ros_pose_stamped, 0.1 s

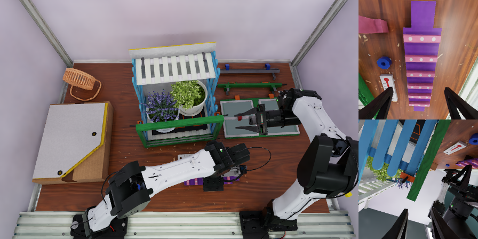R 316 -197 194, 5 96 -28, -91 -7 -40, 37. L 159 -101 69, 1 -3 -100, -100 -2 -1, 83. Camera 9 11 875, 42 0 -91, -2 -100 -1
right_pose: {position: {x: 0.3159, y: -0.1967, z: 0.1944}, orientation: {x: -0.663, y: 0.448, z: 0.310, w: 0.513}}
right_gripper: {position: 0.0372}
left_pose: {position: {x: 0.1591, y: -0.1007, z: 0.0692}, orientation: {x: 0.713, y: -0.701, z: 0.013, w: 0.007}}
left_gripper: {position: 0.0834}

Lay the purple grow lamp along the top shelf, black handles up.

right_pose: {position: {x: 0.3160, y: -0.1967, z: 0.1944}, orientation: {x: -0.663, y: 0.448, z: 0.310, w: 0.513}}
right_gripper: {position: 0.0365}
left_pose: {position: {x: 0.1627, y: -0.1046, z: 0.0460}, orientation: {x: 0.714, y: -0.700, z: 0.020, w: 0.009}}
left_gripper: {position: 0.0841}
